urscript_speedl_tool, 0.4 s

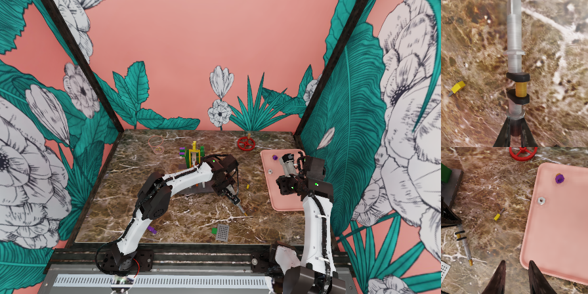R 263 694 382, -21 79 58, 96 7 25, 25. L 56 860 411, 33 94 -2, -79 27 -55, 12. Camera 910, 1 78 63, 100 -2 0

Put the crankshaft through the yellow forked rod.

speedl(in_tool([-0.012, -0.053, 0.004, 0.59, 0.26, -0.23]), a=5) # right
rq_move(185) # right
speedl(in_tool([-0.016, -0.019, -0.124, 0.57, -0.22, -0.37]), a=5) # left
rq_move(255) # left
